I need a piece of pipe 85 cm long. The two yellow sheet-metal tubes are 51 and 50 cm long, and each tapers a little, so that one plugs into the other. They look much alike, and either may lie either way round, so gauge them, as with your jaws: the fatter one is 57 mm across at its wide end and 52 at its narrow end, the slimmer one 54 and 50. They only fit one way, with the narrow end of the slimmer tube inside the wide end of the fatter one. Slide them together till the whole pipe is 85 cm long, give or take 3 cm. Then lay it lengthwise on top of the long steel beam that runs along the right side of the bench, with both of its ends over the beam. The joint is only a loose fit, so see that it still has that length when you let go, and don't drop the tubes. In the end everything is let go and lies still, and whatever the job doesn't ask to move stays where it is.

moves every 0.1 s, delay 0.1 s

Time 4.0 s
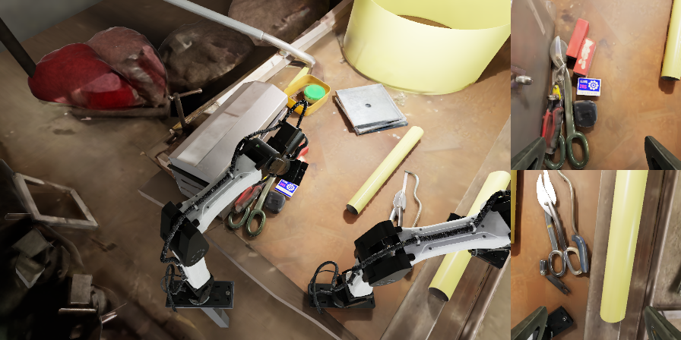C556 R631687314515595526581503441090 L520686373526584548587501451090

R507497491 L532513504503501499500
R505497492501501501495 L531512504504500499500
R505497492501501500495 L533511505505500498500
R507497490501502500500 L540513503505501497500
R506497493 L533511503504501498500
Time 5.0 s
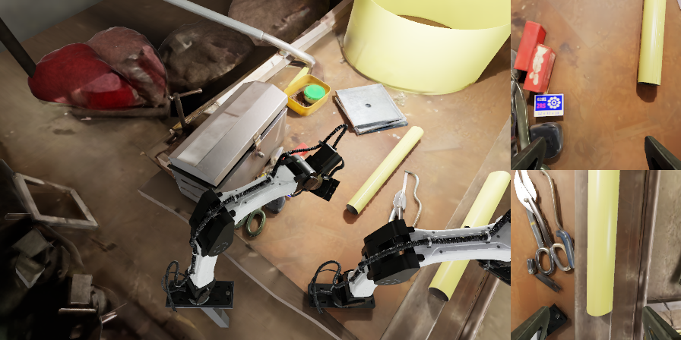C556 R637689305515596524576504435086 L545703369530584545581502441090

R506495497501500499500 L536505504506501495500
R507495496 L542509504506501495500
R506495497 L534507503505501496500
R504495499 L534510503505501496495
R503494501 L535510503505501496495
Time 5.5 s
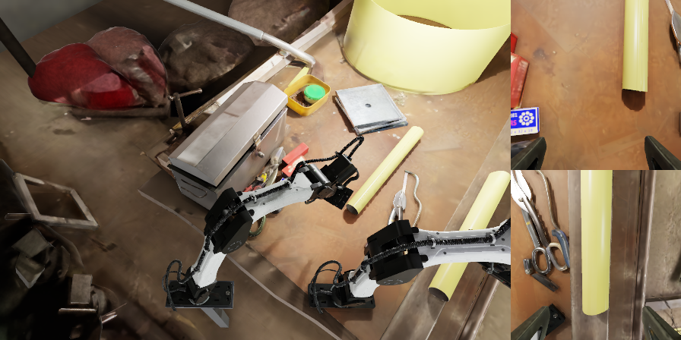C556 R638690303515596523575505434086 L557711368533583544578502437088

R503494501 L541513502506501495500
R503494501 L534509501505501496500
R502495501 L532511500504501496500
R501496501 L531508502505500495500
R499498502 L532508503505500495500
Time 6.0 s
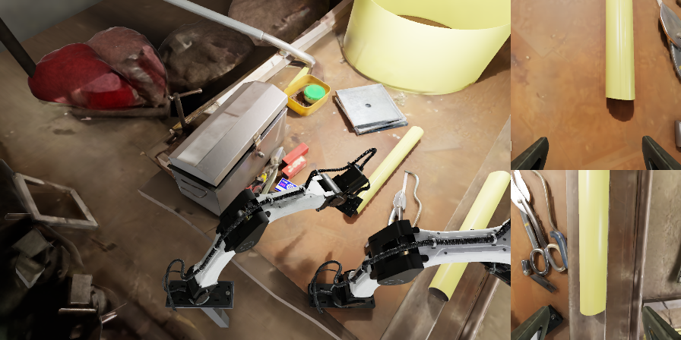C556 R639689303516596523575503434086 L567719365536582544575502434085

R498499502 L530509502504500496500
R498499502 L526507502504500496500
R498500502 L522503503504500496500
L518501503504499496500
L518500503504499496500
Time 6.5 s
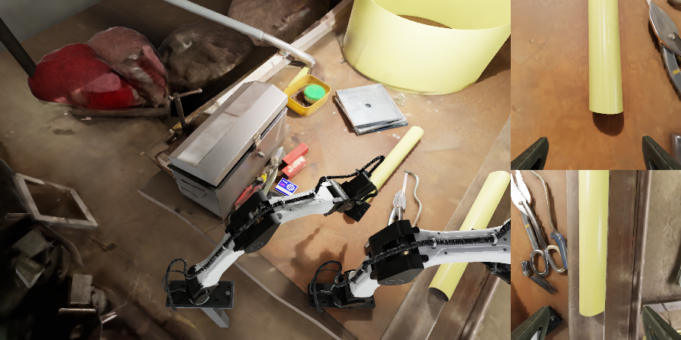C556 R639688304517596524575503434086 L575725364539581543573502431085

L517500503504499497500
L516500503504499497500
L515500503504499497500
L514501503503499497500
L512499504503499497500
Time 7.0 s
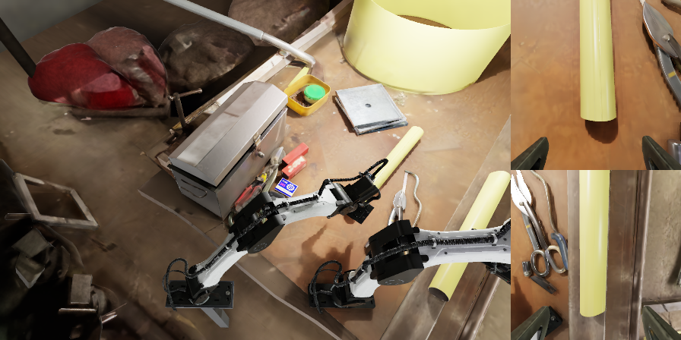C556 R639688304517596524575503434086 L578728363540581543572502430085

L511497504503498497500
L509495504503498498500
L509495504503498498500
L508496503503498498500
L507498503503498498500
